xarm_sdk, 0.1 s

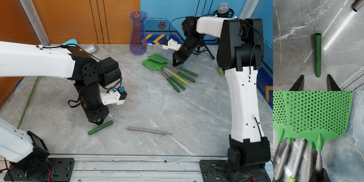R 511 -195 36, 19 28 -94, 80 -60 -1, 9. L 153 140 62, -1 1 -100, -85 -53 0, 33. Camera -157 -1 541, 68 1 -73, 1 -100 0
right.set_servo_cartesian([510.8, -194.7, 36.2, -179.3, -19.7, 53.3])
right.set_gripper_position(79)
left.set_servo_cartesian([153.2, 140.1, 62.5, 179.9, 0.9, -57.9])
left.set_gripper_position(296)

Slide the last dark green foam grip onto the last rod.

right.set_servo_cartesian([507.8, -198.5, 29.9, -179.4, -17.9, 52.8])
right.set_gripper_position(0)
left.set_gripper_position(290)
